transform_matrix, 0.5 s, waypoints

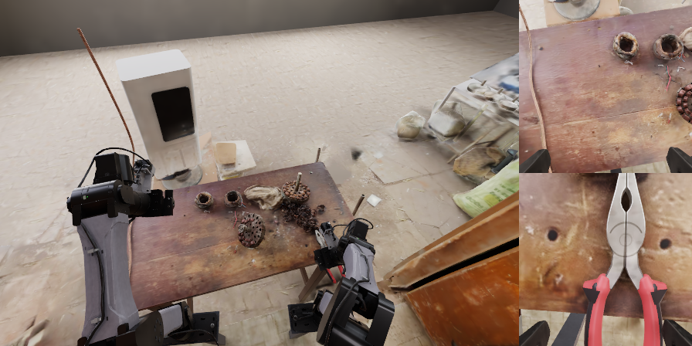R 182 -286 36, 28 10 -95, 19 -98 -5, 88. L 271 261 328, 49 0 -87, 1 -100 0, 92. Camera -84 -15 873, 64 -4 -77, -8 -100 -1
right matrix: 0.939 0.194 0.284 0.182 0.172 -0.980 0.103 -0.286 0.298 -0.048 -0.953 0.036; gripper: 0.088
left matrix: 0.871 0.005 0.492 0.271 0.007 -1.000 -0.001 0.261 0.492 0.005 -0.871 0.328; gripper: 0.092

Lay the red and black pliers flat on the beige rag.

right matrix: 0.924 0.196 0.327 0.195 0.184 -0.981 0.068 -0.295 0.334 -0.003 -0.942 0.015
left matrix: 0.870 0.005 0.492 0.271 0.007 -1.000 -0.002 0.261 0.492 0.005 -0.870 0.329
